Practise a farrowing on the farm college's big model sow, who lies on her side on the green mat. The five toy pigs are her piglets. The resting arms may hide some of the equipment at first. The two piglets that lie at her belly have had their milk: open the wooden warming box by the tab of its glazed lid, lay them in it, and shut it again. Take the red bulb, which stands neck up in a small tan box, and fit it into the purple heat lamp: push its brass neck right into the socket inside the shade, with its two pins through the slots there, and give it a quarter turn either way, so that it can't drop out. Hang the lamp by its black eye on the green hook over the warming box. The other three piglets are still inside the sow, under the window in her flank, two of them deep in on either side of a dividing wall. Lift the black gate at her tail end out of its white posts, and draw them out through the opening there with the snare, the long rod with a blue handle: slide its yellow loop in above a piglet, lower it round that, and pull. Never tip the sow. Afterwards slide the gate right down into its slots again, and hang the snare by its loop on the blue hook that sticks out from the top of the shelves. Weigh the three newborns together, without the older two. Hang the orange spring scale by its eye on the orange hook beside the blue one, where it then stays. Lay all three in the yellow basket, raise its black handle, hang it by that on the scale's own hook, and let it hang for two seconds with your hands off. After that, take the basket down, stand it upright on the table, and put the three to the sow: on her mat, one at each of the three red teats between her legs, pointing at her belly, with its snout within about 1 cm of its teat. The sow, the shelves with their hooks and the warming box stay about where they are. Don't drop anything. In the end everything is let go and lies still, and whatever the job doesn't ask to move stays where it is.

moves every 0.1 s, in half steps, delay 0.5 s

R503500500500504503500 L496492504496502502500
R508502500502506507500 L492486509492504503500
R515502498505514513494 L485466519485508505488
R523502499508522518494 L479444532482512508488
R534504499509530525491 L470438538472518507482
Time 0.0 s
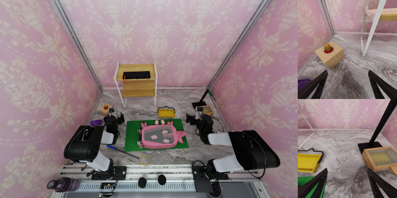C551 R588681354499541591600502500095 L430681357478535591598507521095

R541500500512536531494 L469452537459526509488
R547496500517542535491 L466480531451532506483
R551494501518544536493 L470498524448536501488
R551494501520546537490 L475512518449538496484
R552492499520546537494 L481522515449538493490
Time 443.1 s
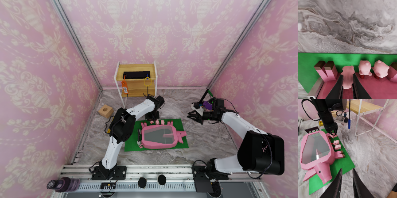C551 R570664341424554536544502590025 L505690345498600504600502504018

hold
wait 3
L499496501
L499496501
L500504500
L500512500
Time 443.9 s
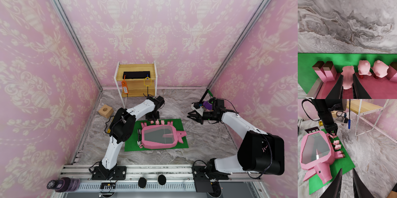C551 R570664341424554536544502590025 L505690345499600504600501504018

L501520499
L503522500500502500500
L504520501
L503520503
L501524501
L501526499
L501522496
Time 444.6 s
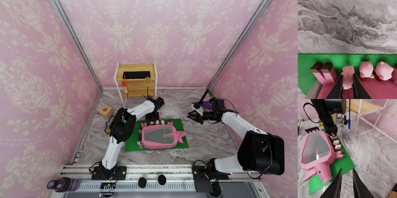C551 R570664341424554536544502590025 L505693344498600504600502503018

L500520492
L498516493
L500512497
L500508500
L500506500
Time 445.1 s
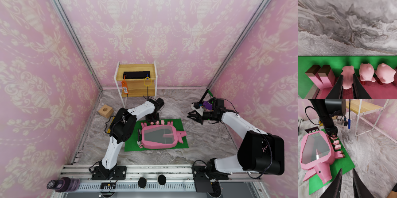C551 R570664341424554536544502590025 L505695344499600505600501503018

L500506500500498500516
L500506500499498501516
L499506499499498501510
L500504500
L500504500
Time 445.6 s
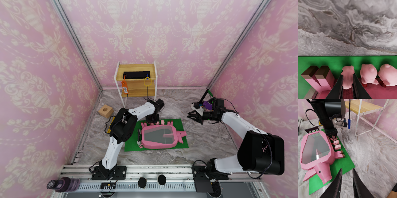C551 R570664341424554536544502590025 L505696343499600504600501502018

L500504500
L500492500
L499480501
L500458503
L500438506
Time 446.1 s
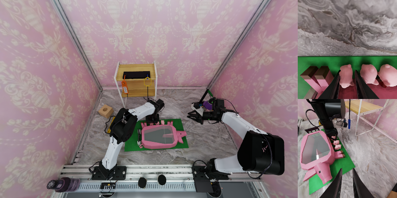C551 R570664341424554536544502590025 L505697343499600504600501502034

L500424500
L495420487
L495418468500500500506
L494412454503502500506
L499410448506502497506
L496418445507500498500
L491436448504498501505
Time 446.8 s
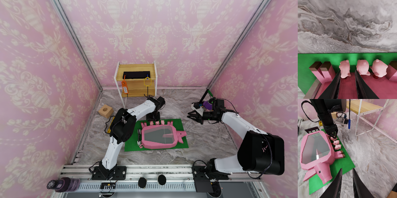C551 R570664341424554536544502590025 L506690344499600504600501502034

L485450454
L484458464503496503500
L485460469504496504500
L486462476506496503500
L487464482506496503500
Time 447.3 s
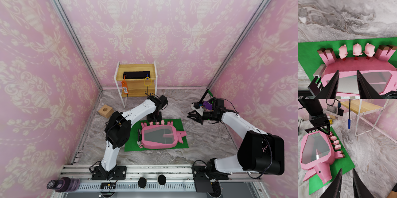C551 R570664341424554536544502590025 L508678336501600506600500498042

L485472489506496503500
L483476495504494504500
L484480499504494504500
L484480499506496503500
L487480502506496503500
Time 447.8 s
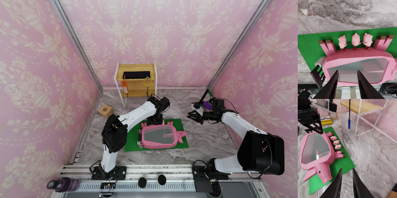C551 R570664341424554536544502590025 L509673329500600506600500496044

L487480502504496501500
L487480502506496500500
L487480502506496500500
L489480500506496500500
L490478502506496500500
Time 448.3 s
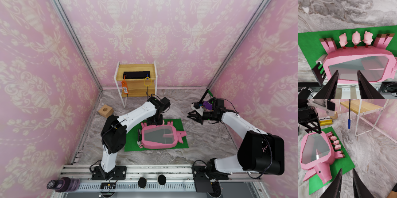C551 R570664341424554536544502590025 L508672328500600505600501496044

L490478502506496500500
L490478505506496500500
L490478505506496500500
L489478503506496500500
L490478502506496500500
L492478503506496500500
L492478503506496500500
L489478503506496500500
L490478505506496500500
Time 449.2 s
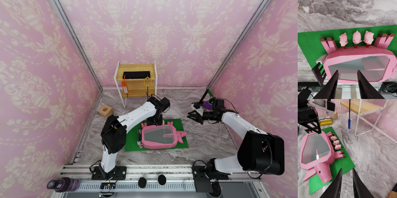C551 R570664341424554536544502590025 L508672328499600505600501496044

L490478505506496500500
L490478502506496500500
L492478503506496500500
L492478503506496500500
L490478505506496500500
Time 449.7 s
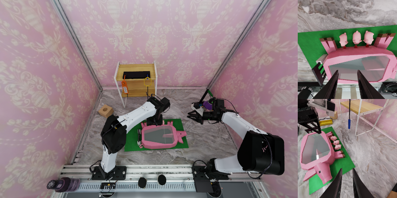C551 R570664341424554536544502590025 L508672328499600505600501496044

L490478505506496500500
L490478505506496500500
L490478502506496500500
L492478503506496500500
L492480503506496500500
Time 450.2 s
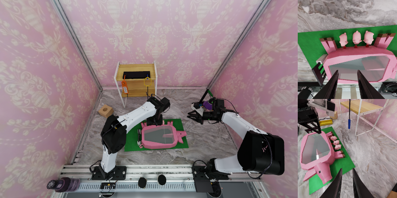C551 R570664341424554536544502590025 L508672328499600505600501496044

L492482503506496500500
L492482503506496500500
L492482503506496500500
L492484503504496501500
L492484503504498501500
L493486502
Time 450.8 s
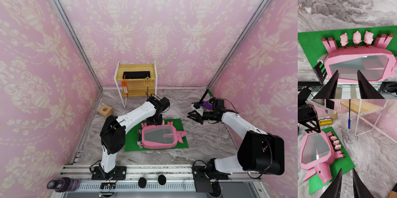C551 R570664341424554536544502590025 L507671328499600506600501497044

done
